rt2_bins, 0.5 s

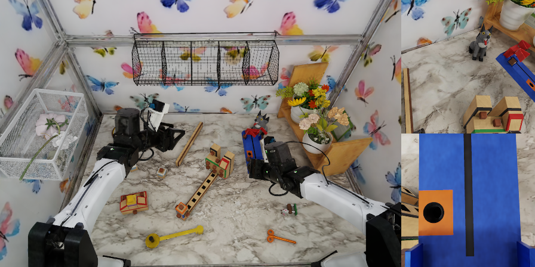R 355 -150 120, 64 22 -74, 6 -97 -23, 63. L 394 140 285, 64 -69 -36, -65 -72 24, 54. Camera -120 62 867, 65 0 -76, -1 -100 0

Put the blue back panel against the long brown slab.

0 98 208 154 231 108 133 130 128 128 128 128 128 128 110
